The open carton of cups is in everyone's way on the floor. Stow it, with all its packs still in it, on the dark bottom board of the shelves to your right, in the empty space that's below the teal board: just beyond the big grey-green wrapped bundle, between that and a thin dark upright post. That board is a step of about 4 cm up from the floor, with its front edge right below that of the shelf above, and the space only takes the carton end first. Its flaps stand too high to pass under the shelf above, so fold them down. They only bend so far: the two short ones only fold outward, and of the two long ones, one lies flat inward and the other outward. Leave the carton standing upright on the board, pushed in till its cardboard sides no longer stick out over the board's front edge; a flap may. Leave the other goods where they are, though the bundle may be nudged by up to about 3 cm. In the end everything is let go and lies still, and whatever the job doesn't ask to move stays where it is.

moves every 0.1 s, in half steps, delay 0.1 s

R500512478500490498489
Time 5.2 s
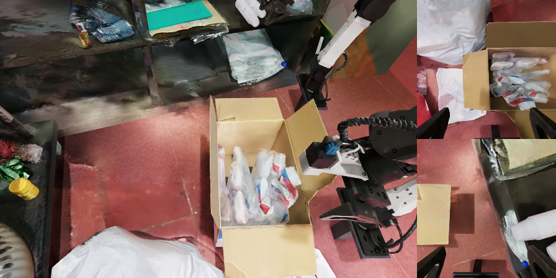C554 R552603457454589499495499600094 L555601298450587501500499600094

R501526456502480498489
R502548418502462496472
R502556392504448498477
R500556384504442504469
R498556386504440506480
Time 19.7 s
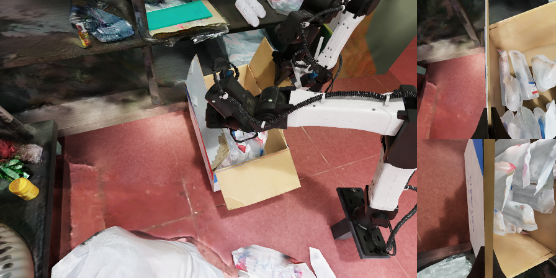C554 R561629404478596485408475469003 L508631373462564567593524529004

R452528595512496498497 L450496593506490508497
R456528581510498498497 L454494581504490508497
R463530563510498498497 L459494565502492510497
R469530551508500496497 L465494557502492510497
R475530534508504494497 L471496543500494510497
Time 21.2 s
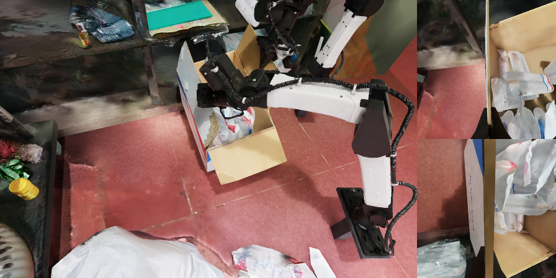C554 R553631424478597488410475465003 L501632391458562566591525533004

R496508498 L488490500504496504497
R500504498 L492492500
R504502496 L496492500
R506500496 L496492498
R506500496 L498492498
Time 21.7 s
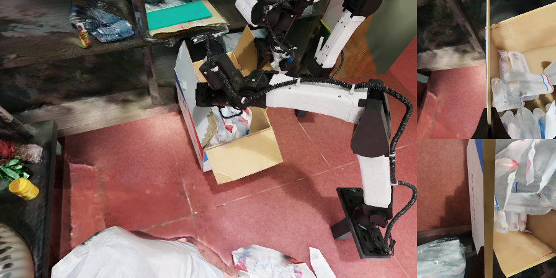C554 R551632424478597490410476465003 L500632391456562566590527534004

R506500496 L498492498
R506500496 L498492498
R506500496 L498492500
R506500496 L498494500
R506500496 L498494498
R506500496 L498496498
R506500496 L500496498
R506500496 L500496498
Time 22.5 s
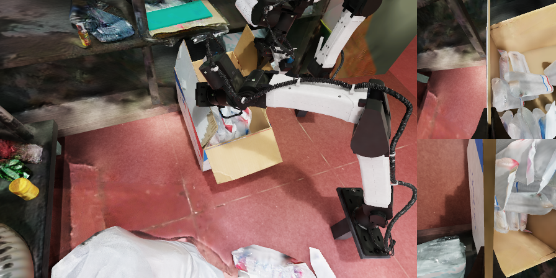C554 R551632425478597491410476465003 L500632391456561566590527535004

R506500496 L500496498
R506500496 L500496498
R504500496 L500496498
R504500498
R504500496
R504500496
R504500498
R506512504496498504497 L504498506500500506497
R510524508494500510497 L508498512498500510497
R508534510494498510497 L508512512496500510497
R502532506494498508497 L504524508494500508497
R492524502496496506497 L494528504494498508497
R490528500 L494532504496498506497
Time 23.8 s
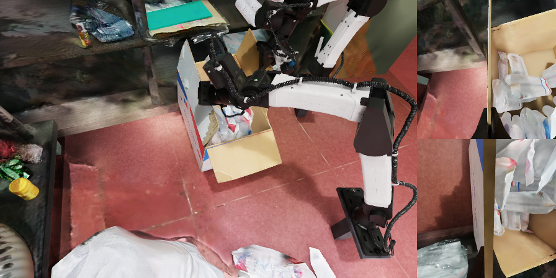C554 R554636426475596489410473466003 L501632393455560566589528534004

R488526500 L494532502496498506497
R488526498 L492530502496500504497
R488526498498498498515 L492530502496500502515
R488526498498498498515 L492530500496500502515
R496526500498498496511 L492536496494498500511
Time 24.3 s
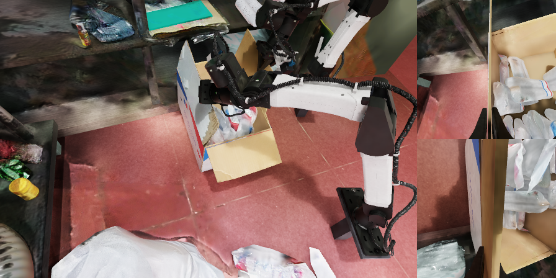C554 R551636426469594487412467466011 L501628396454554570588532534012

R524538510504498482500 L499578470478490486500
R526538509504498480500 L497608458470484475500
R526538507504498480500 L499614456471484473500
R528518513502498480520 L497608470469484471520
R530500517500496478520 L496600486469486467520
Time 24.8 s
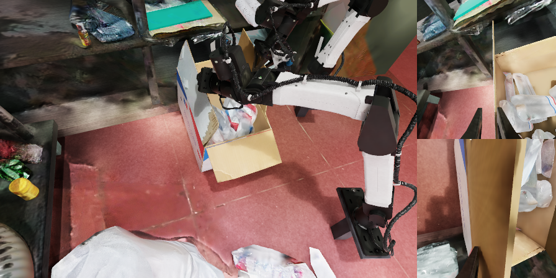C554 R549635425465593486414462466022 L500622399451546574587537534022

R538484525501496472528 L494582502471488469528
R545470531501498468519 L494558510473488471519
R555486529505498464510 L506550506476490476510
R568512525507500462500 L514554496478492476500
R572530521509500460500 L516566484480492476500
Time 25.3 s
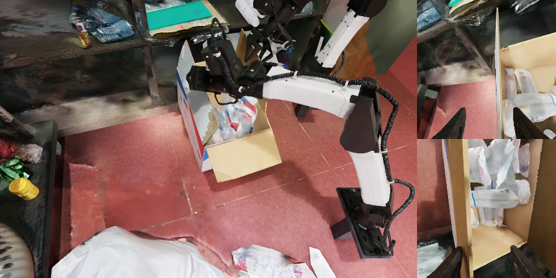C554 R544626425461590480417456465055 L497625402452553570587535534055

R570534521509502460500 L512566480480490476500
R568534523509502460500 L510560480482490478500
R568534523509504462500 L508560482482490480500
R564530521509504464500 L510554484484492482500
R560524519509502468500 L512542488488496484500
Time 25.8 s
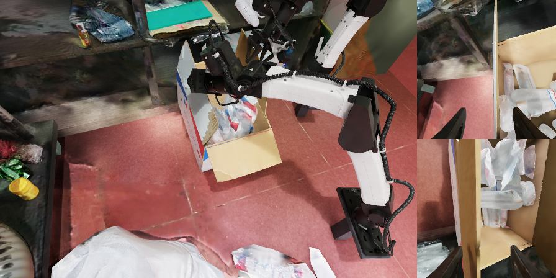C554 R546628426465592480415460465055 L497629401452558566588533535055

R554520517507502472500 L514524492492498488500
R548516515506502476500 L512510496496500492500
R540514511504502480500 L510508498498500494500
R532510507504500484500 L506506498
R524506504502500488500 L504504498
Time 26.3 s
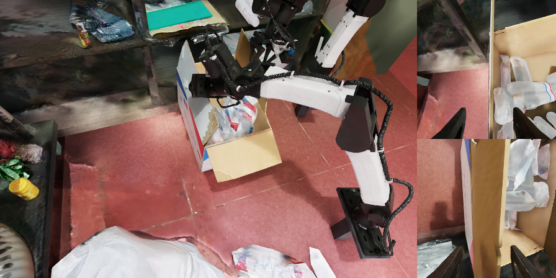C554 R550629427473595482412468465055 L498633400454563563589530535055

R516504504502500492500 L504504498
R508502502 L504504500
L504504500
L502504498
L502504498
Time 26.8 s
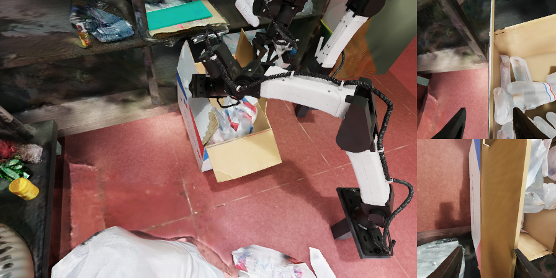C554 R553630428477596483411473464055 L498633400454563563589529535055

L504502500
L502502498
L502502500
L502504500
R514502506506504484495 L528510509500502498495
R532504511513506466495 L554518519500502496495
R552508519515508458493 L574528525500504494494
R572516525517508456500 L573530529502502492500
R587528534513506466500 L552526523504498494500
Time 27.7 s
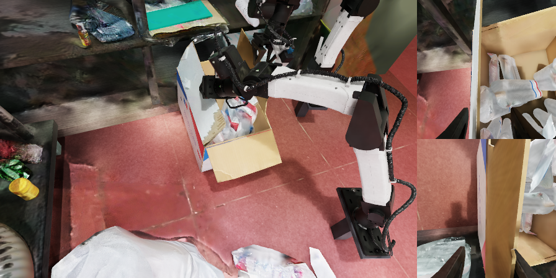C554 R554630428488598487408484465048 L508638403460566564591525532048

R593540538511504474500 L536518517508496494500
R595558540510504476500 L526506519514496490500
R593564542510504480500 L524496520520498484500
R573568537510502482500 L520496524524500478500
R555572533508500484500 L519504528527504471500
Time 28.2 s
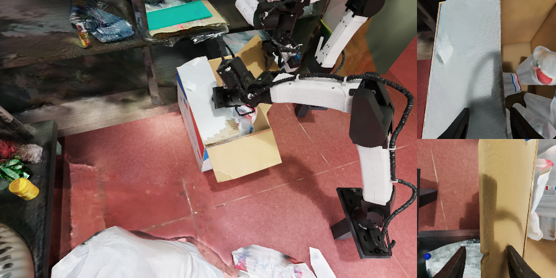C554 R568639433503600491405500468047 L517649405469571563594512533048

R535566527508500488500 L515514526525506470500
R526560523508498492500 L510528522521506470500
R516540516506498496500 L504522518516506480500
R510526512 L504522514510506484500
R508514510 L508508490508502484500
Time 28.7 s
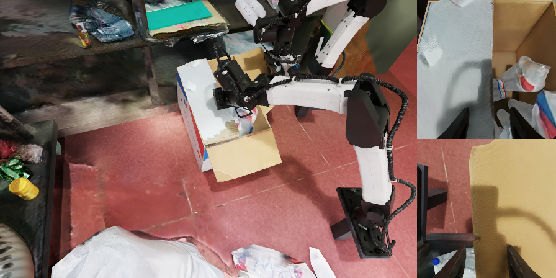C554 R573649437510599494405507469047 L520649408478567571594495533048

R510514510 L515492470510498482500
R512514510 L529466431517492472492
R512514510 L546440393521486464492
R510492508502500502500 L553440365529476453500
R508468504502504506500 L553440361539468451500
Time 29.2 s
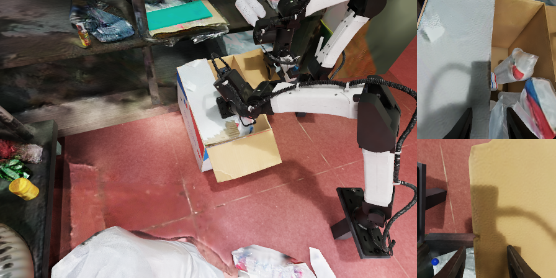C554 R573650437510599494405507469047 L524649398485566574590479538040

R508432500498512514500 L552446375547466449500
R508398496496518520500 L548450393553464449500
R506378490491526528500 L538448407557464453500
R510378486487532532500 L534448409557464455500
R518400484485534526500 L530452403557464459500
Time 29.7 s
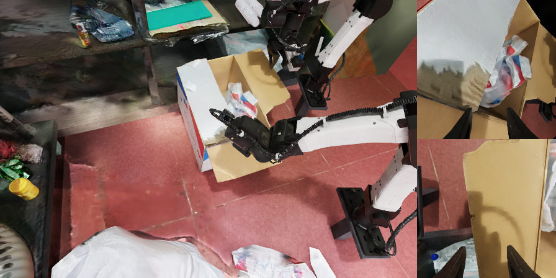C554 R571636437494600492403492476047 L536649370487556582557436552040

R516416480484534524500 L528456397557464459500
R512434478484528520500 L530472389555464459513
R508446480486522518500 L532486385555464459513
R506460484488516512500 L526518404551468461523
R504470488490510508500 L519546424549472465517
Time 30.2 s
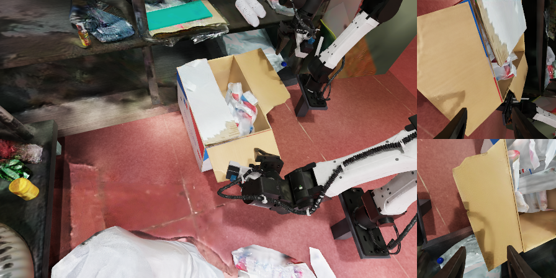C554 R572624436478597489403477492047 L543652345476538589510409541056

R502478490492506504500 L495572460538482479517
R502480488494504504500 L476588482528490489509
R502480488494504504500 L462566493518494504508
R502478490494504504500 L456542493512496516500
R502482492494502504500 L466508493508498520500
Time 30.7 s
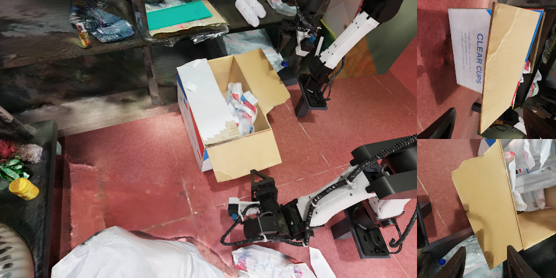C554 R573623435476596488403476495047 L544672338471529591482405524079

R504490492 L478490496508500520500
R504496494 L484478498506502518500
R502498496 L490480498506504516500
L496484498506504512500
L496484498506504512500
